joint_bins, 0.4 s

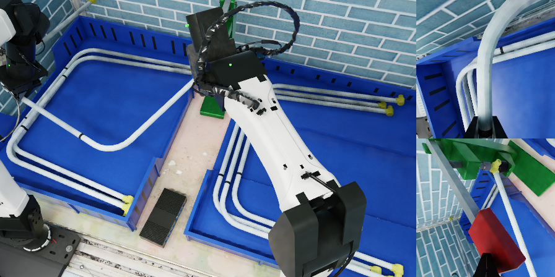R joints 40 103 105 -41 8 90, 412 4 297, 67 38 -64, -50 -40 -77, 0. L joints 15 106 96 -87 -26 -57, 288 457 178, -22 39 -89, 90 -27 -34, 13. Camera -63 -160 800, 50 17 -85, 29 -96 -1

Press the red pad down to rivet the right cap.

128 132 128 124 127 129 0 128 128 128 129 128 128 0
